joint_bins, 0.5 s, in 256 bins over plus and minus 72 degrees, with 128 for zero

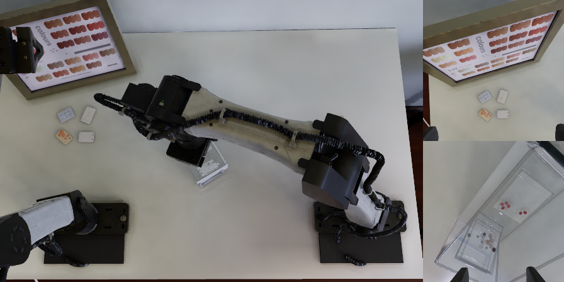R joints 66 123 109 -84 -4 -2, 142 45 101, -11 -10 -99, 93 -37 -7, 46. L joints 12 78 97 -84 7 12, 278 350 296, 44 -3 -90, -3 -100 1, 93. Camera 2 0 851, 20 2 -98, -1 -100 -3

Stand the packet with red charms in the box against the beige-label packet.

127 127 126 136 130 71 109 128 128 128 128 128 128 254
